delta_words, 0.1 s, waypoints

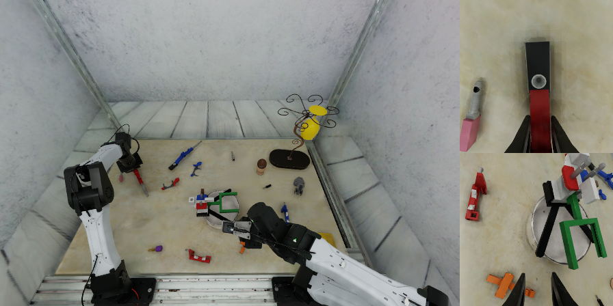R 33 653 224, -56 73 39, 14 -38 91, 28. L -500 769 564, -18 95 26, 81 0 59, 18. Camera 792, 0 75 66, 100 0 0

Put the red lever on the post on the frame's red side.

R left 19 up 26 away 16 tipaway 11 ccw 8 tipright 5 open 1 L right 4 up 27 near 1 tipaway 0 close 18
